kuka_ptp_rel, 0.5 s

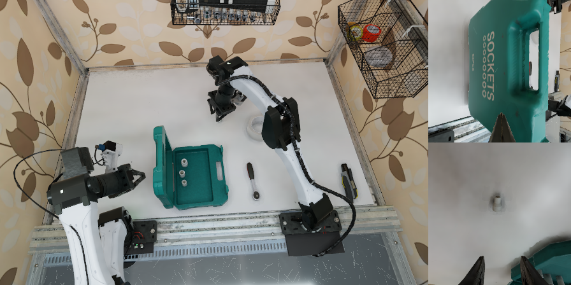R joints 30 146 141 -81 -15 93, 413 -14 75, -8 26 -96, -88 -47 -5, 37. L joints 16 33 46 -82 43 -4, 123 223 200, 45 -58 -68, 3 -75 66, 0. Camera -175 31 917, 49 -3 -87, -6 -100 0

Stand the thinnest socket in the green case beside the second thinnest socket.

R: PTP_REL {A1 -0.04, A2 0.88, A3 1.75, A4 -1.05, A5 0.33, A6 0.76}
R: GRIP(37.4)
